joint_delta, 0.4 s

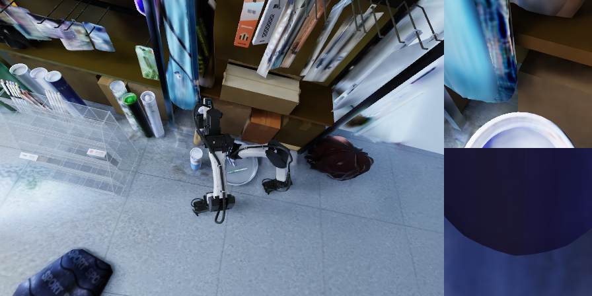R joints 51 115 68 45 21 0, 405 185 226, 86 51 -3, 51 -86 1, 66. L joints -8 76 92 -42 -2 -1, 391 182 404, 89 -8 -44, -9 -100 0, 65. Camera -112 366 1193, 35 -24 -91, -29 -95 14

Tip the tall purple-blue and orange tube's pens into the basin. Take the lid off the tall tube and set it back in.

R501500502493504503479 L500501501493501501527
